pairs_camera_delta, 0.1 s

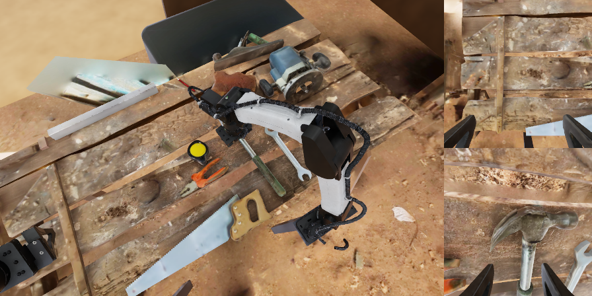R 48 -42 800, 12 24 96, 80 -60 5, 51. L -373 187 425, -24 -7 97, 87 -45 19, 94. Camera 784, 0 -38 -92

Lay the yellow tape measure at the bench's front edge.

R: position x=-66 y=+17 z=-34 rotation rx=-3.6 ry=-12.3 rz=-9.6 grip=+30
